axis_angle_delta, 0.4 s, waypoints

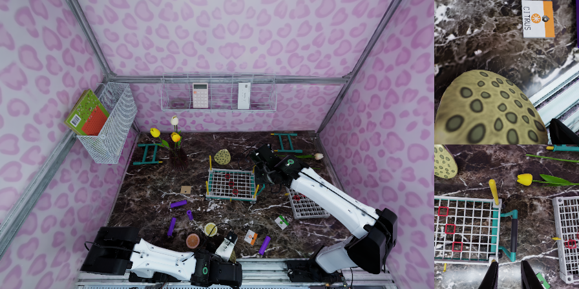R 310 -127 211, 50 -5 -86, -3 -100 4, 22. L 45 35 42, 39 -34 -85, -57 -82 7, 92. Camera -81 59 886, 63 1 -77, 0 -100 -1

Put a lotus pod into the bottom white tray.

right position: -1.5 -8.1 4.5; rotation: 0.34 0.05 0.94 18.6; gripper: 2.2
left position: 0.5 -0.6 -1.6; rotation: 0.43 0.23 -0.87 1.1; gripper: 9.2
